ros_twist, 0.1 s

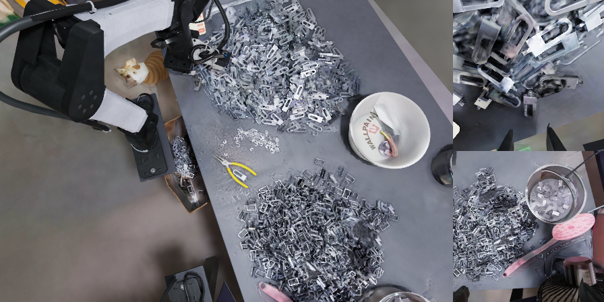R 279 -277 306, 44 1 -90, -1 -100 -1, 92. L 157 381 51, 1 2 -100, -47 -88 -2, 27. Camera 148 -6 750, 6 19 -98, 96 -30 0

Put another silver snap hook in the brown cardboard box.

right_twist: {linear: {x: 0.000, y: 0.000, z: 0.000}, angular: {x: 0.00, y: 0.00, z: 0.00}}
right_gripper: {position: 0.092}
left_twist: {linear: {x: 0.000, y: 0.000, z: 0.010}, angular: {x: -0.01, y: -0.04, z: 0.00}}
left_gripper: {position: 0.026}
